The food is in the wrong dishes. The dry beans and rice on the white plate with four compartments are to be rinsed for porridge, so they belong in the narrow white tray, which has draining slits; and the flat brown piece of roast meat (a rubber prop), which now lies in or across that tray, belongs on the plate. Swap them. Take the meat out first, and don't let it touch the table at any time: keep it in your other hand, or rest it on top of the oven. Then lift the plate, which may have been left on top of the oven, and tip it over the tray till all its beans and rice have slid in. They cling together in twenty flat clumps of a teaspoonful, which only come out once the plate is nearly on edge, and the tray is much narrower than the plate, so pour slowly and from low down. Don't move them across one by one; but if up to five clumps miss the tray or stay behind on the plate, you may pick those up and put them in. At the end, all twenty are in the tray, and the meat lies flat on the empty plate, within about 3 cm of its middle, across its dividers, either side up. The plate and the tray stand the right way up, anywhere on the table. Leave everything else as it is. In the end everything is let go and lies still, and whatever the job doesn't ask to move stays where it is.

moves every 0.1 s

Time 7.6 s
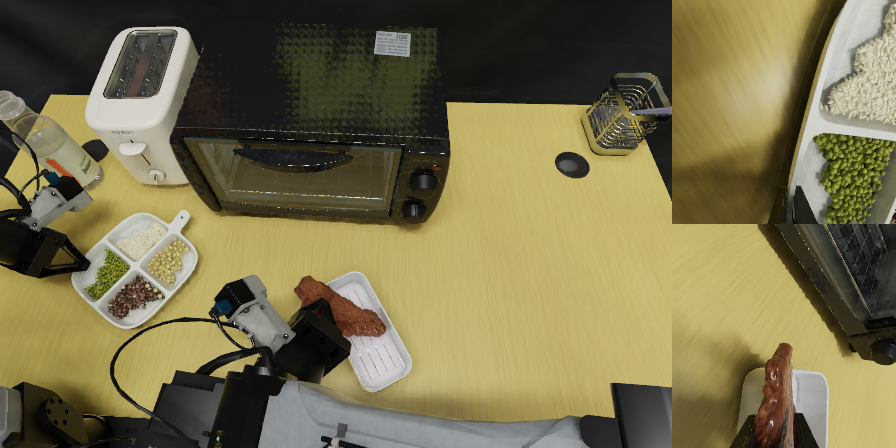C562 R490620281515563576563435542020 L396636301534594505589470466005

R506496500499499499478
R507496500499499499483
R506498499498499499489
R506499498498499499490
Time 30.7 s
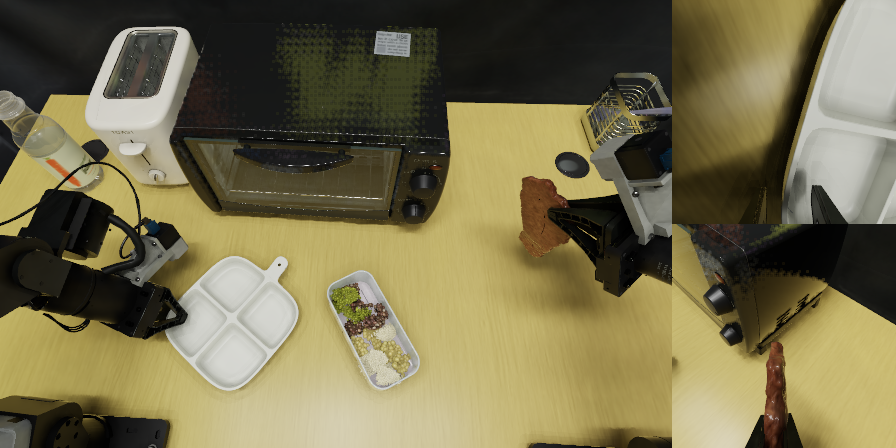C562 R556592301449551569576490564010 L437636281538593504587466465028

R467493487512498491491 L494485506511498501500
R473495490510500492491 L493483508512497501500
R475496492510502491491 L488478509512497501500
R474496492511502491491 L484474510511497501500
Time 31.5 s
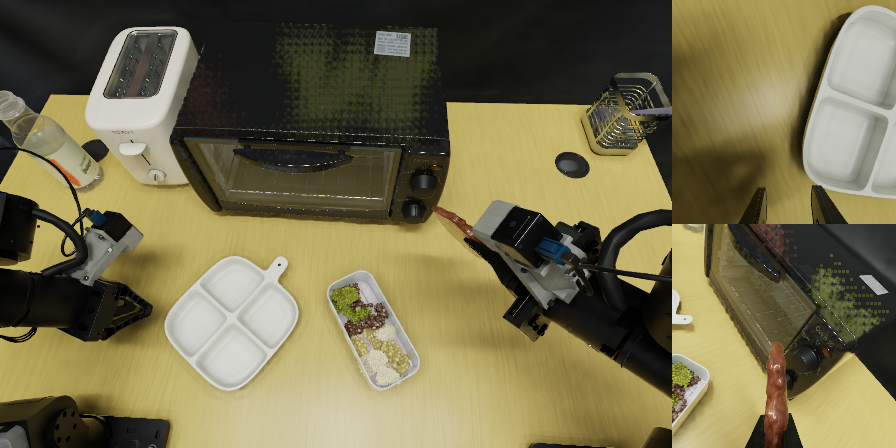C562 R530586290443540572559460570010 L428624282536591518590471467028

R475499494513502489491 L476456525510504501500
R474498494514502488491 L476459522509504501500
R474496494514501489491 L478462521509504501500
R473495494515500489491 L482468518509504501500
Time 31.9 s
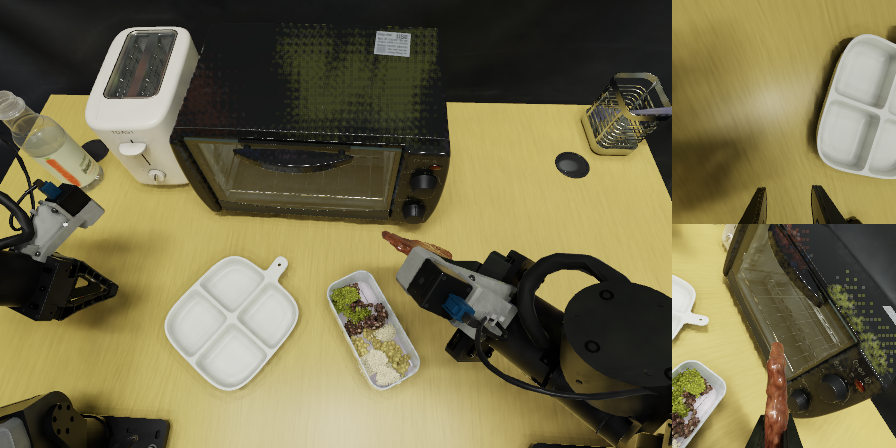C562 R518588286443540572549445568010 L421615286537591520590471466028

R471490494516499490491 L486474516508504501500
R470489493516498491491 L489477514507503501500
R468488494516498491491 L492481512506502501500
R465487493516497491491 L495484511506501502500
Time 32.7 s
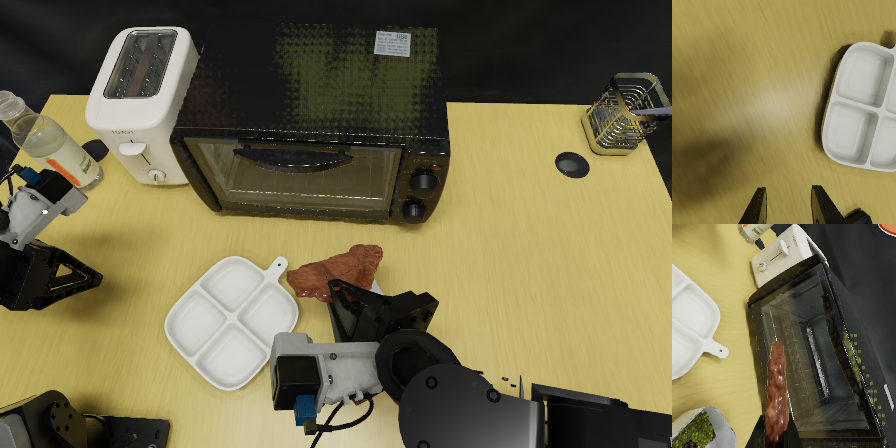C562 R494592278439533572523421556010 L418611288538590521588472463028

R465499493514494491491 L497489508504500501500
R463500493514493491491 L498493504
R464502493513493491491 L500497501
R464506493513492491491 L500498501
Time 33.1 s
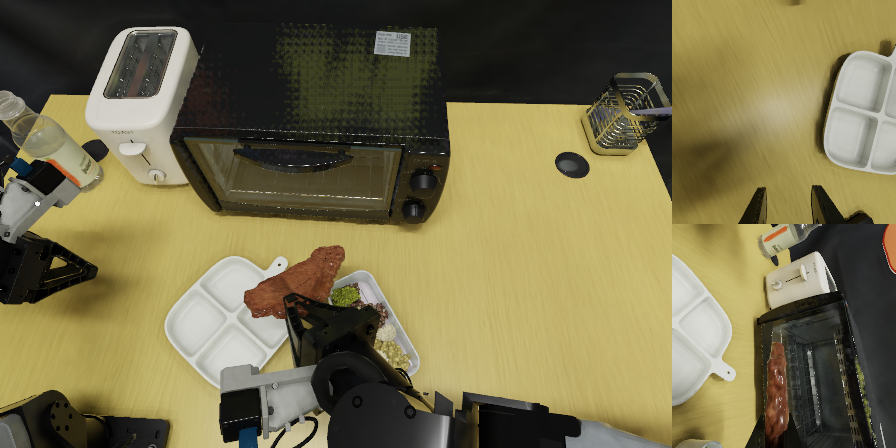C562 R482596276436532570510413548010 L417609290537590523588473462028

R463508494514491491491
R464510494513491491491
R465514494512489491491
R464516494512488491491
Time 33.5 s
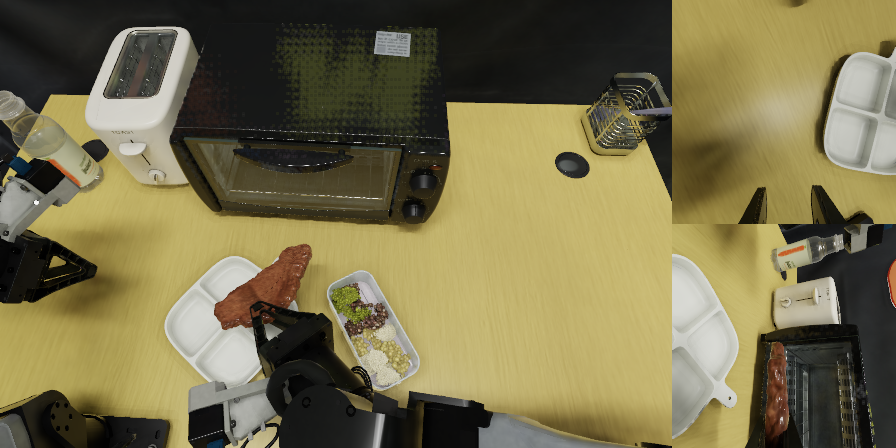C562 R472603275433530568497407538010 L417609290537590524588473462028

R464517494511488492491
R474510495508491494491
R478508497507493495491
R479504499506494498491
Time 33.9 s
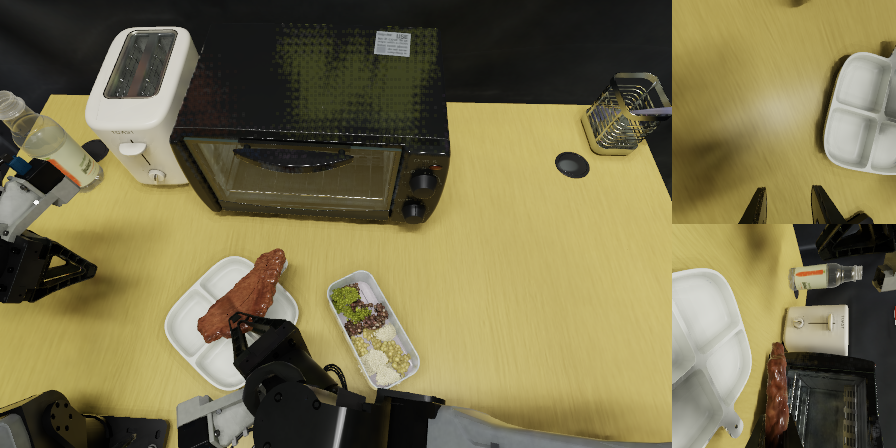C562 R465610274429531563485406530010 L417608290537590524588473462028

R479506500506494498491
R483507499505494498491
R485504499504495499491
R487500501504497500491
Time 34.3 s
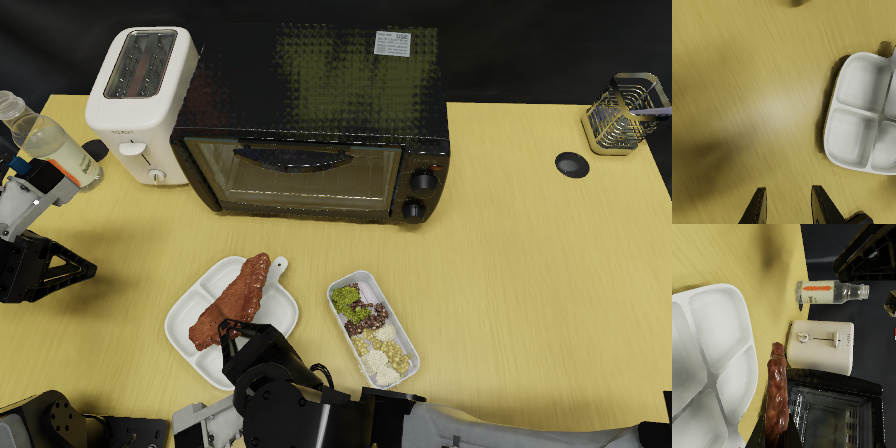C562 R461614273426532559479405525010 L417608290537590524588473462028

R488499502503498500491
R489499503503498500491
R489499504503498500491
R489500504503498501491
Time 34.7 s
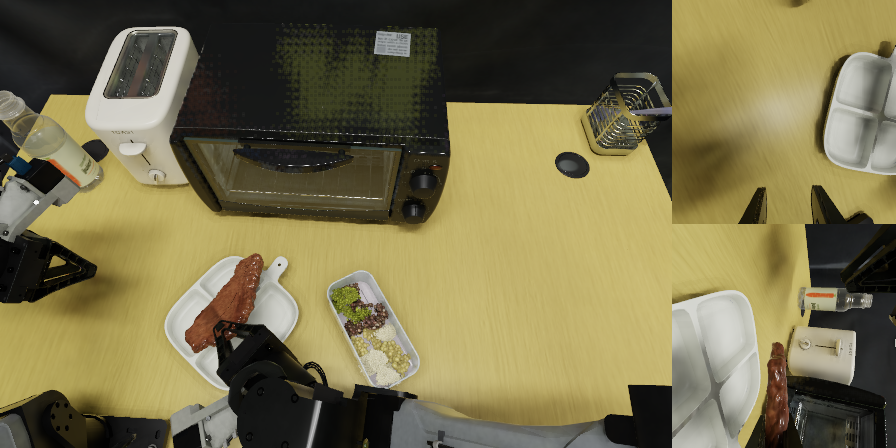C562 R460616273425532558477405523010 L417608290537590524588473462028

R491498503
R493497502
R494494503
R494494503
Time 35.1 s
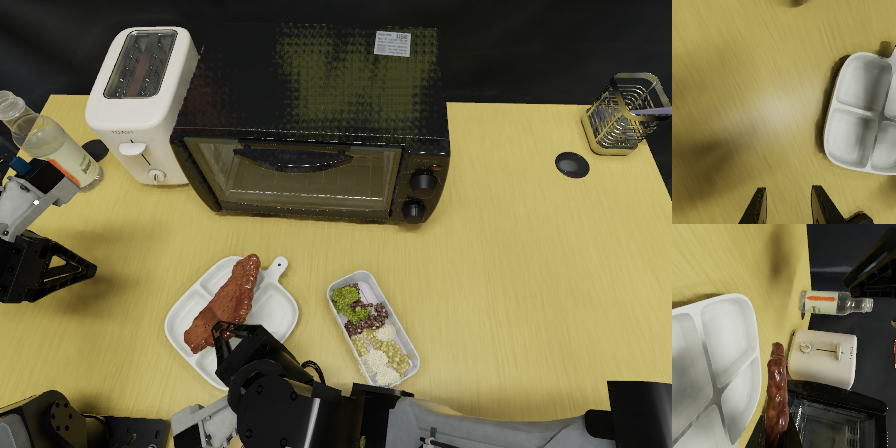C562 R459617273425532557476405521010 L417608290537590524589473462028

R494494503
R495494503
R496495503
R498497502
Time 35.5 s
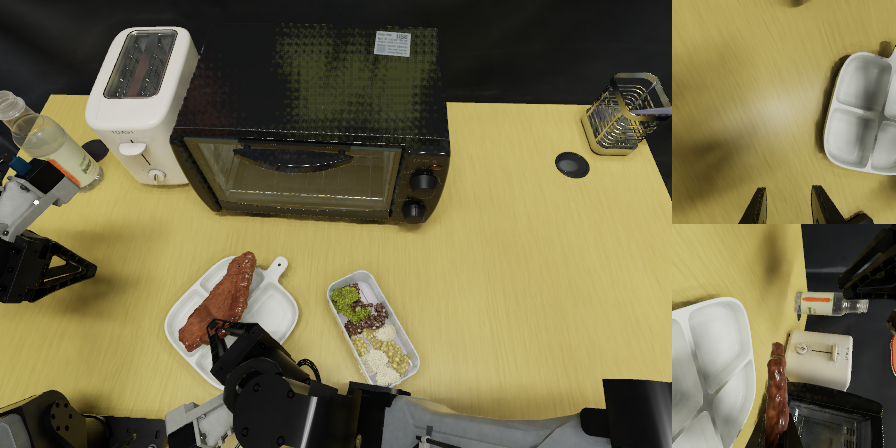C562 R457616274424530557477405521010 L417608290537590524589473462028

R499498501
hold
hold
R499503501
R498505501500500499491
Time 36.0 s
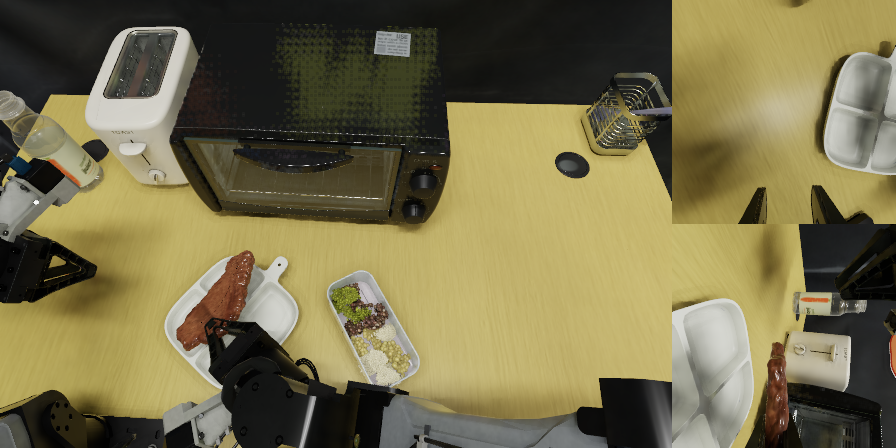C562 R457616274424530557478405521010 L417608290537590524588473462028

R495513503500501497491
R493518505499501496491
R494523506499501495491
R495526506499501495491
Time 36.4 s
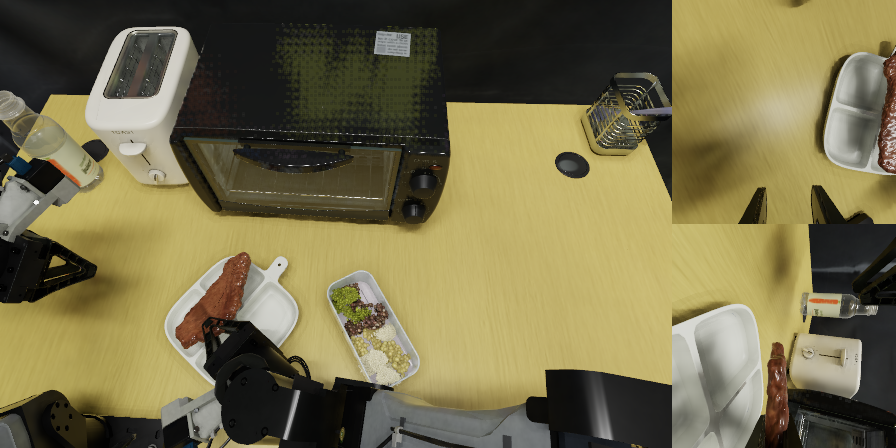C562 R454620275425532558476405521010 L417608290537590524589473462028

R497523503499501495491
R499519501499501496491
R500512501
R501508501
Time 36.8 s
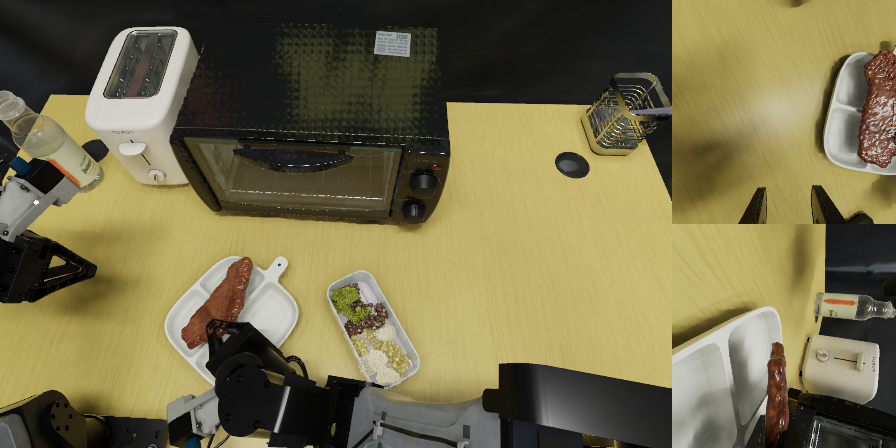C562 R453627276427535558472406522010 L417608290537590524589473462028

R501505500
R501503500
hold
hold
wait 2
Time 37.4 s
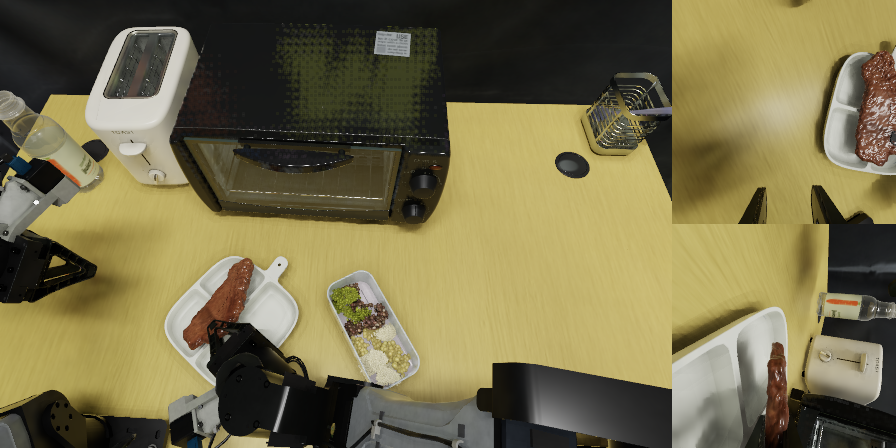C562 R453627276427536558472407522010 L417608290537590524589473462028

R501500500500500499521
R501500500500500499521
R501500500500500499515
hold
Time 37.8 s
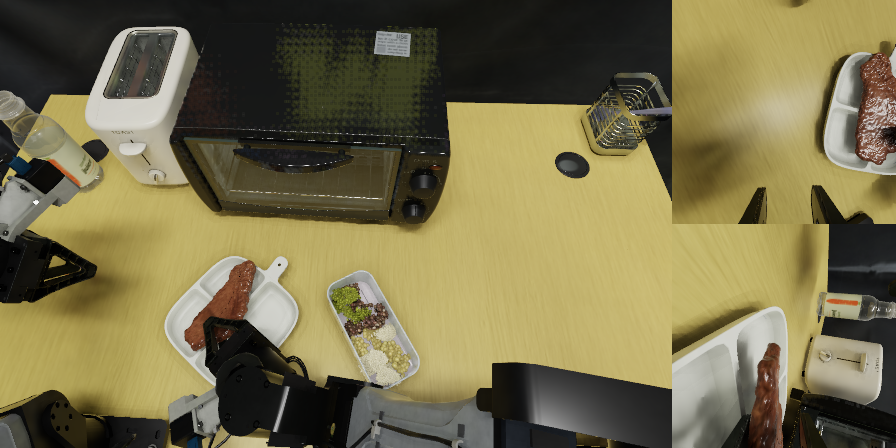C562 R453627276427536558472407522030 L417608290537590524589473462028

hold
hold
R502499499
R502499498
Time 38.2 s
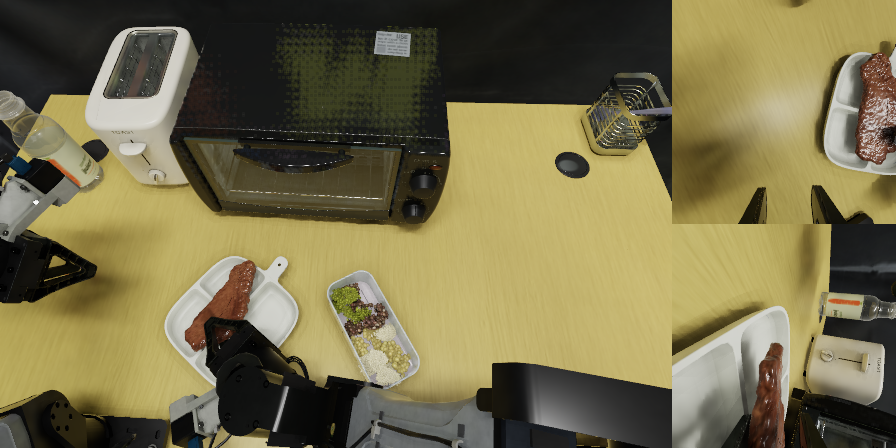C562 R454628276427537558471407522030 L417608290537590524589473462028

R506499496
R509499493
R515499489
R520498487
R521492482
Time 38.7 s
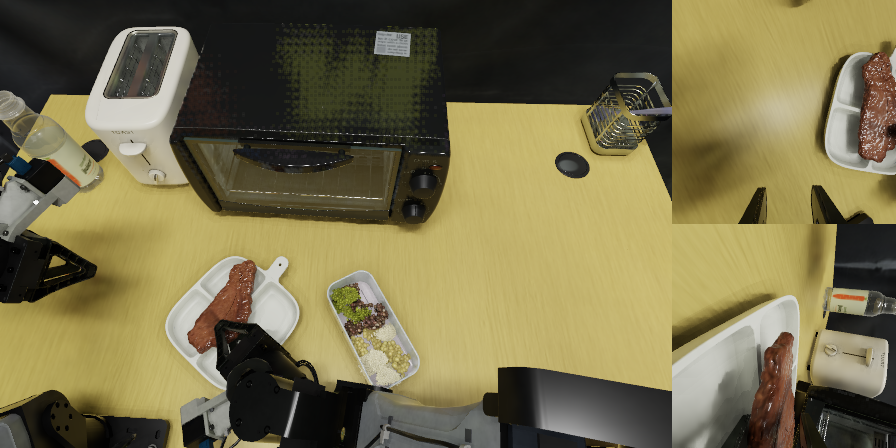C562 R458629275428538559469407522030 L417608290537590524589473462028

R521489480
R521480480499500503500
R522472480499500504500
R522461481499499507500
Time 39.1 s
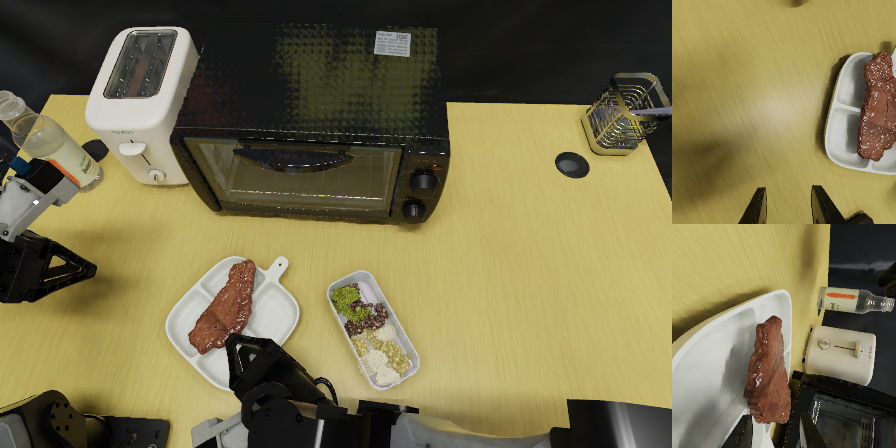C562 R463623269427536559471407521030 L417608290537590524589473462028

R523455481499499508500
R521456483499498509500
R519458484500498510500
R515471488499498507500
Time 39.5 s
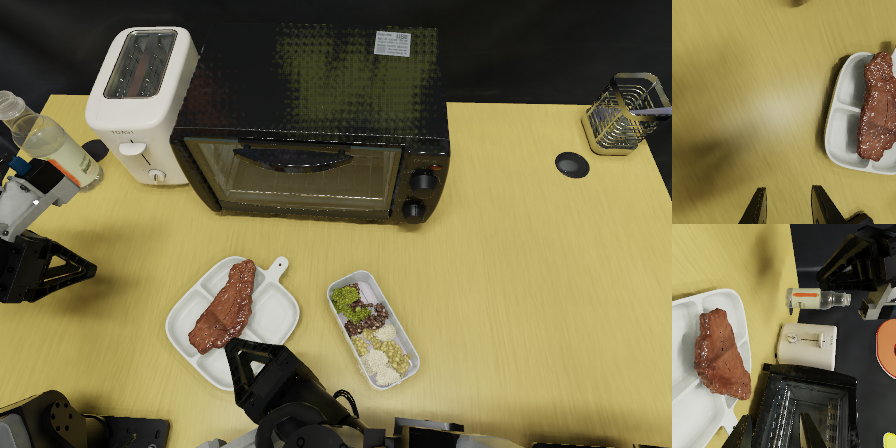C562 R468607265423527558481404520030 L417608290537590524589473462028

R513483490499498504500
R510494492
R508501492
R507504493
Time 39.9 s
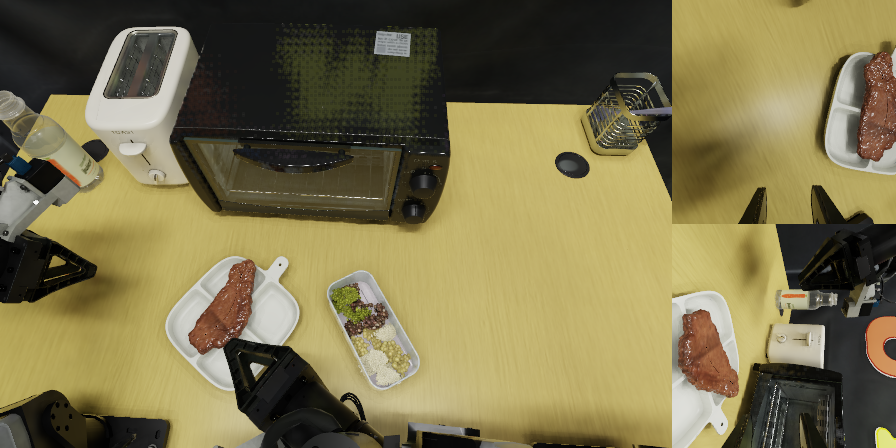C562 R469603265422525558484403519030 L417608290537590524589473462028

R507504494
R507504494
R507504494
R505502495
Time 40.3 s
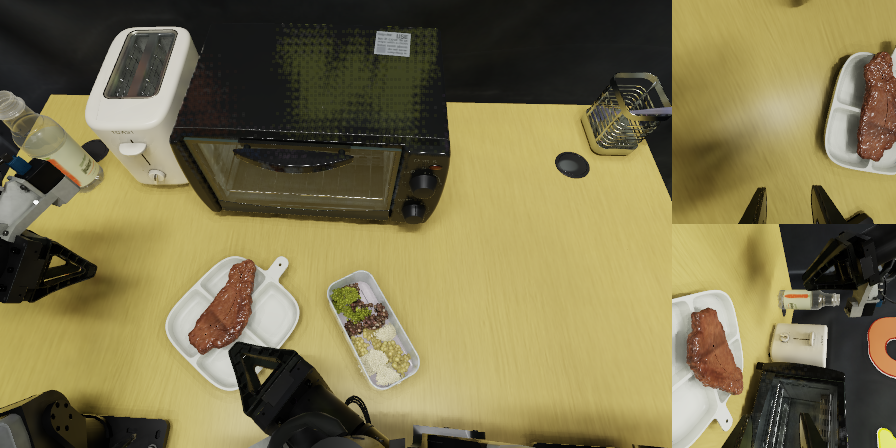C562 R470604264422526557483404520030 L417608290537590524589473462028

R502500497
hold
hold
hold
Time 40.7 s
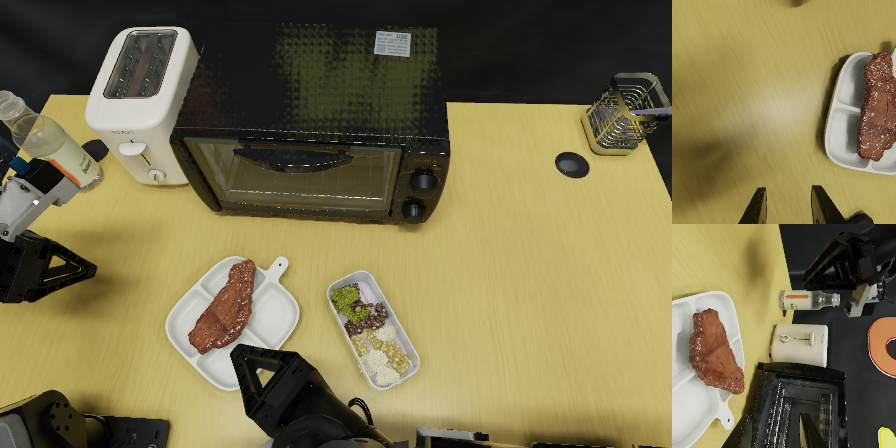C562 R471604263422526557483404521030 L417608290537590524589473462028

hold
hold
hold
hold
